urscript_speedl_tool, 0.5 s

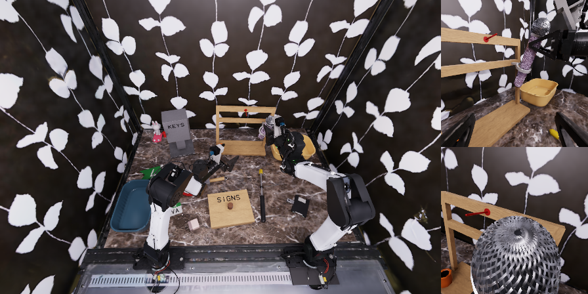R 237 595 637, -35 -3 94, 93 -16 34, 35. L 55 690 552, 72 -18 67, 68 0 -73, 94. Camera 873, 1 77 64, 100 -1 0

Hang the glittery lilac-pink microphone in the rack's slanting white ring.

speedl(in_tool([-0.117, 0.000, 0.030, 0.00, 0.00, 0.02]), a=5) # right
rq_move(189) # right
speedl(in_tool([0.000, 0.000, 0.000, 0.00, 0.00, 0.00]), a=5) # left
rq_move(0) # left
